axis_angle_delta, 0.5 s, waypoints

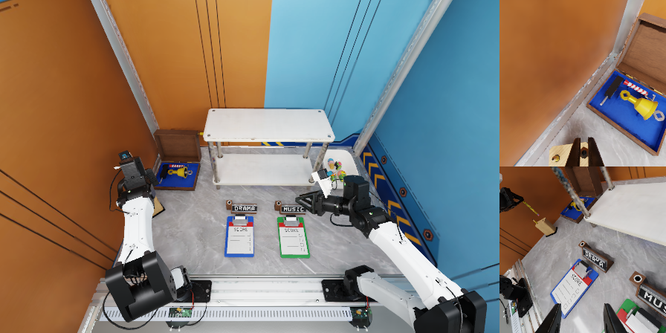R 250 -119 230, 43 81 -39, 62 -58 -52, 38. L 338 485 237, 68 49 -54, 58 -82 0, 8. Camera -143 75 863, 65 -1 -76, -1 -100 1

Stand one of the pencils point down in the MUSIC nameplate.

right position: 0.0 11.3 6.6; rotation: 0.89 0.14 -0.43 40.3; gripper: 3.7
left position: -1.4 -11.6 3.1; rotation: -0.97 0.21 -0.11 31.9; gripper: 0.5
